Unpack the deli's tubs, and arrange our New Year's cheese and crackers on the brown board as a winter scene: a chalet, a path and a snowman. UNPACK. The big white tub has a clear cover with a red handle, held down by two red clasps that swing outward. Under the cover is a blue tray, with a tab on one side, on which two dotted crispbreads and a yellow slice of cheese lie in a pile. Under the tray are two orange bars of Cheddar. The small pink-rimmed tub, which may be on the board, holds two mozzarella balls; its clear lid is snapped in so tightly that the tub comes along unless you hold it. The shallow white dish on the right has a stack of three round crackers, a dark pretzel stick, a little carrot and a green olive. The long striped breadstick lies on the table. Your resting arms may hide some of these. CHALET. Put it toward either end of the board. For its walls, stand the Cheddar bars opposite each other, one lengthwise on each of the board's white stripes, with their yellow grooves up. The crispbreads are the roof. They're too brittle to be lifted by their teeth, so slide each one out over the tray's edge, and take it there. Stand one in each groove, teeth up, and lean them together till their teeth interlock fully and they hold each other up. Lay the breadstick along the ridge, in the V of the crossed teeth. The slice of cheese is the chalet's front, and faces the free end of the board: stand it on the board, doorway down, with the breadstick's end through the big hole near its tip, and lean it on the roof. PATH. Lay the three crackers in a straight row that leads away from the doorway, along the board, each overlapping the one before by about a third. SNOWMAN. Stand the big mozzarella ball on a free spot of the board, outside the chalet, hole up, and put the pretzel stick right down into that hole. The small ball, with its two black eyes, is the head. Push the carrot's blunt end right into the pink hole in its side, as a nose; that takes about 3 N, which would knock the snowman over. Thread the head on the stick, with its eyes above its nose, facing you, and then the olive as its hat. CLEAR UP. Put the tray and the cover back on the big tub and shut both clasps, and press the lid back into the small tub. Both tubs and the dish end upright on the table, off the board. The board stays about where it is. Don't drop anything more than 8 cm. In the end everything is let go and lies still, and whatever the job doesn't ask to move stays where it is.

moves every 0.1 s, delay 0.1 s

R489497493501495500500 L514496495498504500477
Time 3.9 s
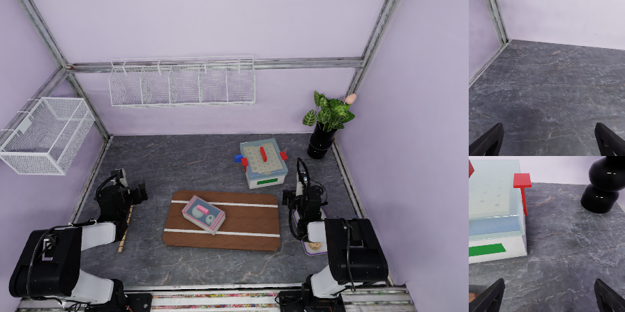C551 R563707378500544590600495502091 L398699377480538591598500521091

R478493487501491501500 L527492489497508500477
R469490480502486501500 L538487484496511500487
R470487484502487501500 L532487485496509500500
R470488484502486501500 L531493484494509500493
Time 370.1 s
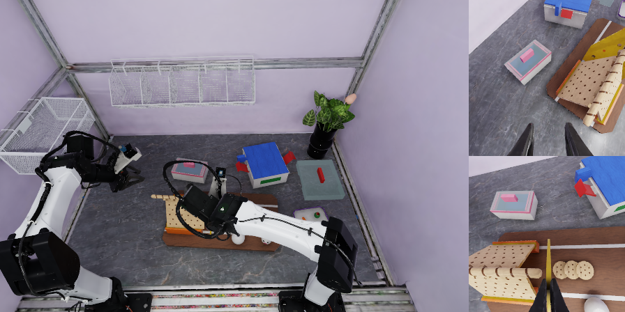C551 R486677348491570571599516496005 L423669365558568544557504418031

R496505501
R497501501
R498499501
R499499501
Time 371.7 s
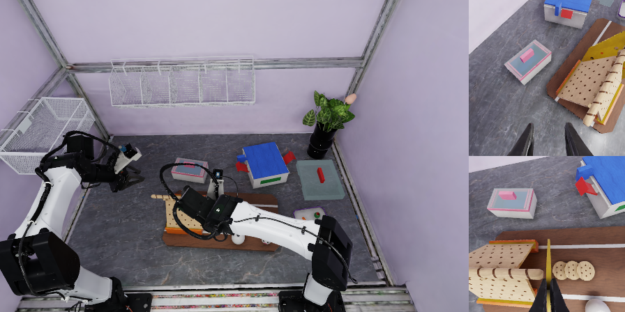C551 R484679348493570571599514496005 L423669365558568544557504418031

R500508498498500493496
R500508498498500493496
R501508498498500493496
R501508498498500493496
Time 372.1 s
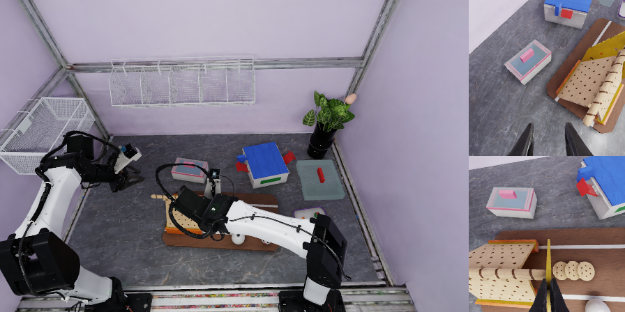C551 R483679348495570571599510497005 L423669365558568544557504418031

R501508498498500493496
R501509497498500493496
R501509497498500492496
R501510497498500491496
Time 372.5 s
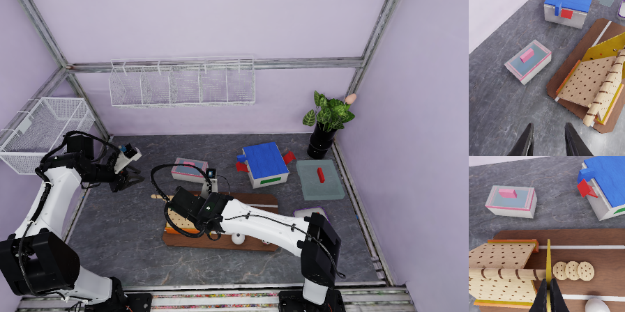C551 R482679348497570571600507497005 L423669365558568544557504418031

R500510497497501491496
R501510497497501491496
R501510497497501491496
R502510497497501492496
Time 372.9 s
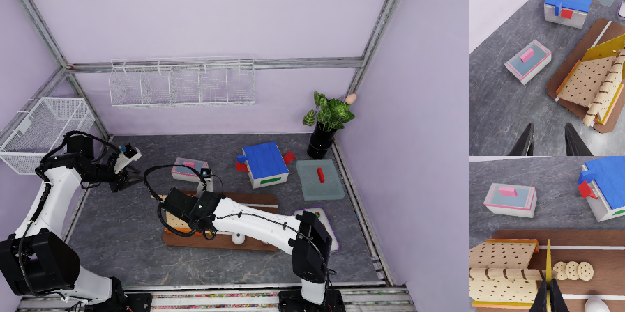C551 R479678348501571571600502497005 L423669365558568544557504418031

R502510497497501491496
R502510497497500491496
R501511497497500491496
R502511497497500491496
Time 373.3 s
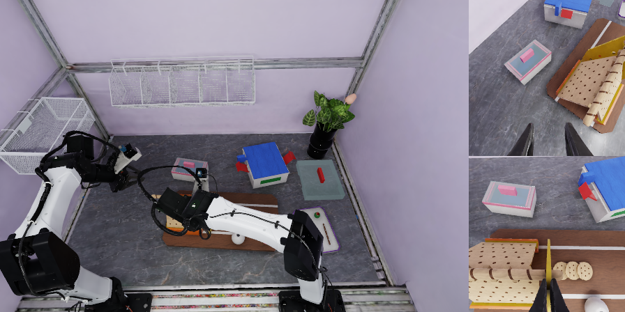C551 R478678348504571571600497497005 L423669365558568544557504418031

R501511497497500491496
R501511497497501491496
R500504498498501494496
R499498500499501498496
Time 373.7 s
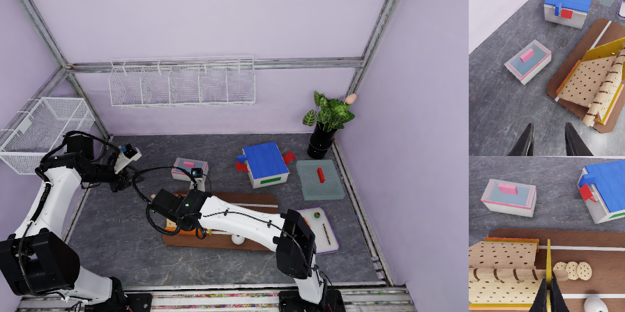C551 R476679348508570571600492497005 L423669365558568544557504418031

hold
R502499499
R504499498
R504500498
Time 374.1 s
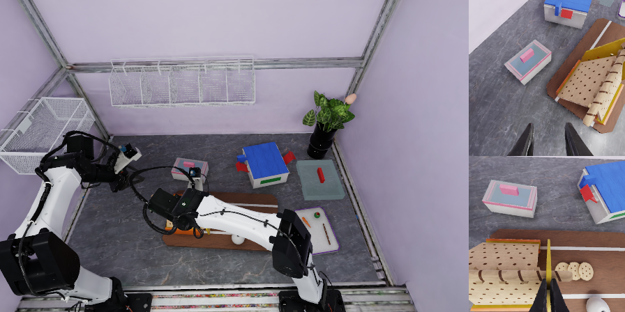C551 R475678349508570571600493496005 L423669365558568544557505418031

R504500498
R504500498
R504500498
R503500498
R502499499
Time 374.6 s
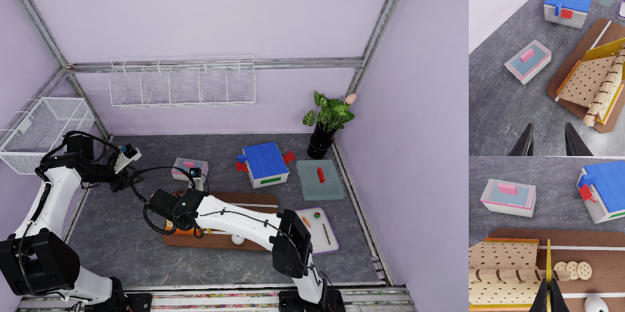C551 R475678348509571570600491496005 L423669365558568544557505418031

hold
hold
hold
hold
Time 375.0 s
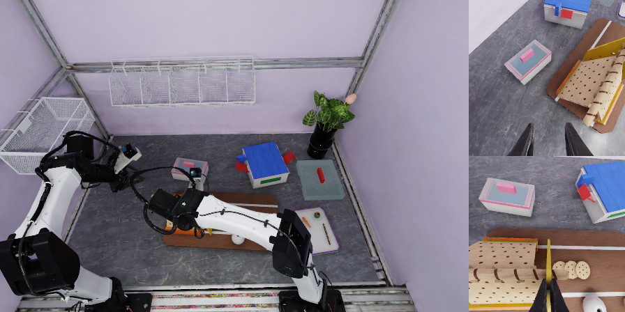C551 R476678348510571570599491496005 L423669365558568544557505418031

R500499500500500500514
R500498500500500500509
R500497500500500500519
R501498500500500500510
hold
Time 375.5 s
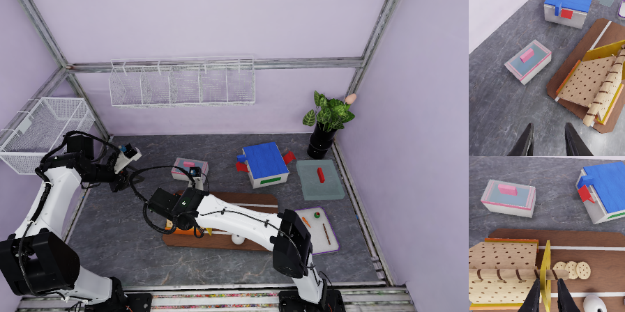C551 R475677348509571570600491496021 L423669365558568544557505418031

hold
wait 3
R501493496
R500485493
R500478490
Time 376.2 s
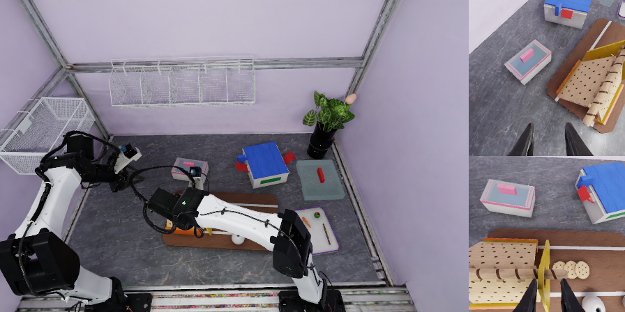C551 R476676348509571570600491496024 L423669365558568544557505418031

R499476487
R507474486
R514471486499500497500
R527474493497501496500
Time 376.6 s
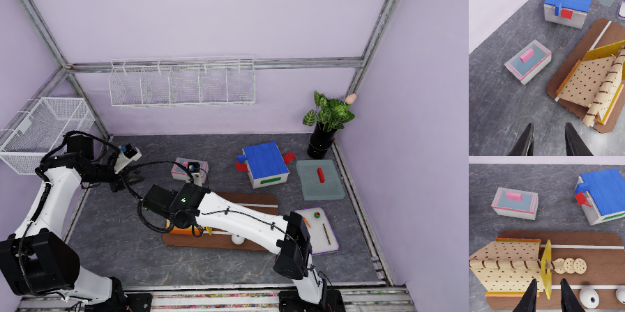C551 R475667345507571570600494496024 L423669365558568544557505418031

R538478498495501496500
R534484499495501496500
R538490505493501498517
R540498509491501497517
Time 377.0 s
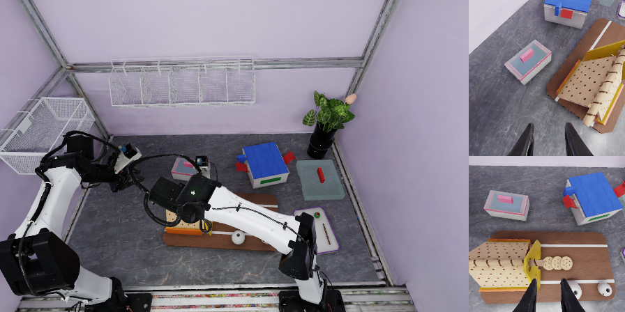C551 R483660345510572568600492494028 L423669365558568544557505418031

R544505512489500496509
R533505508491499497500
R530508507491498499500
R529511508491497500500
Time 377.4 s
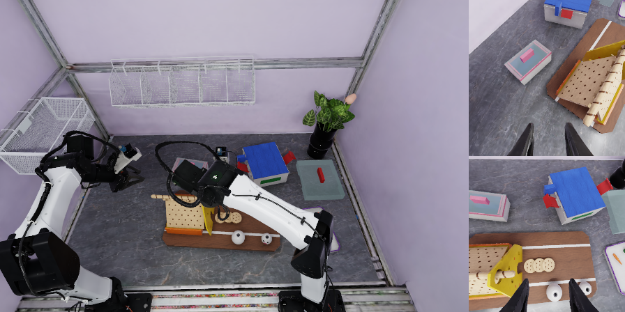C551 R497660350515577562599488490040 L423669365558568544557505418031

R534514511490497501500
R527510511493498502500
R524510511494496503500
R523514511495495504500
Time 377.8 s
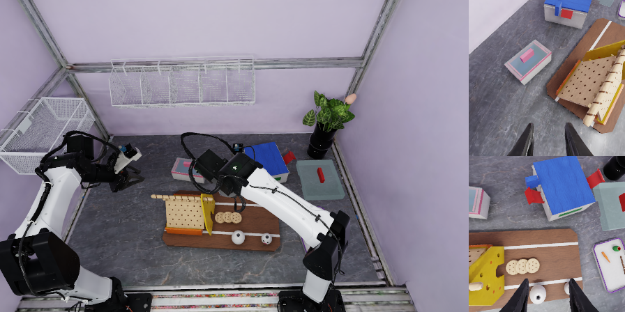C551 R509664353518582554598486489040 L423669365558568544557505418031

R528518513494495504500
R523513513495496504500
R520511514497495505500
R521511515497494506500
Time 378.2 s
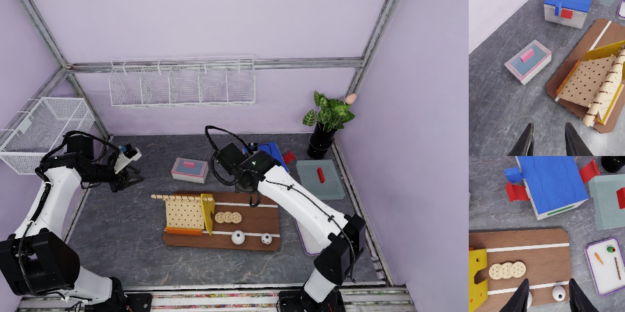C551 R519669357517586549598486489040 L423669365558568544557505418031

R528514515496494506500
R521509514498495506500
R519509514499493506500
R519510515500492506500
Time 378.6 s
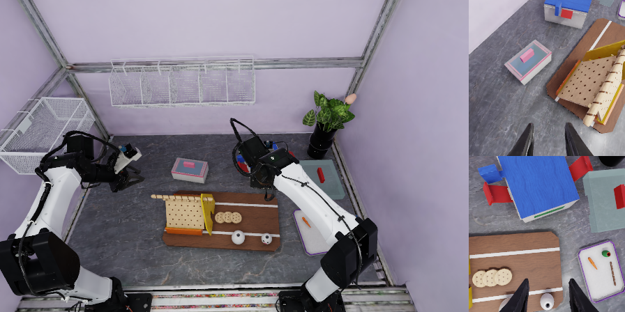C551 R530673361515588544599489489040 L423669365558568544557505418031

R526512517500492506500
R520508515501494505500
R518507516502493506500
R519508518503492506500
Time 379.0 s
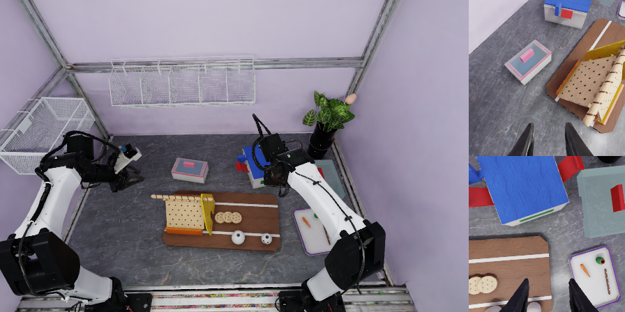C551 R540677365512590542599491490040 L423669365558568544557505418031

R527511519503492507500
R521507516503493505500
R518506517505492505500
R518506519506491505500
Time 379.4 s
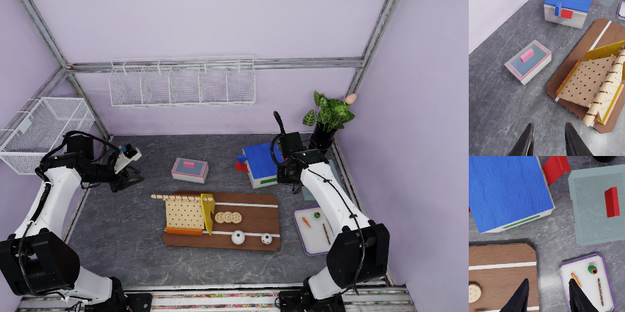C551 R551681369509591541599495491040 L423669365558568544557505418031

R525510521506491506500
R521507518505493504500
R519507520506492504500
R520511522507491504500
